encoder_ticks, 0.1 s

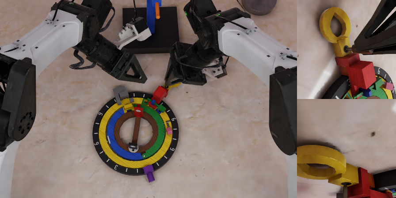R joints 24 127 95 -52 -30 104, 376 -56 52, -10 51 -86, -98 -18 1, 10. L joints -22 134 104 -58 49 21, 377 24 68, -24 -71 -66, -59 -43 68, 30. Camera -6 -1 845, 39 0 -92, 0 -100 0
2316,3496,3134,1461,1706,3235,10,1802,3568,3229,1392,2602,2291,30

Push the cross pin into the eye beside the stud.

2316,3494,3128,1465,1707,3235,0,1802,3568,3229,1392,2602,2291,30
